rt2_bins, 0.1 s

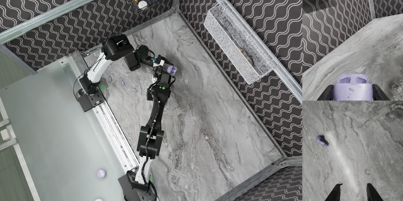R 287 84 81, -9 38 -92, 86 -43 -26, 34. L 456 174 77, 62 -78 -6, -77 -58 -28, 49. Camera 84 -261 1238, 15 26 -95, 87 -50 0

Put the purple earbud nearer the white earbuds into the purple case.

0 126 131 128 131 124 142 157 128 128 128 128 128 128 238
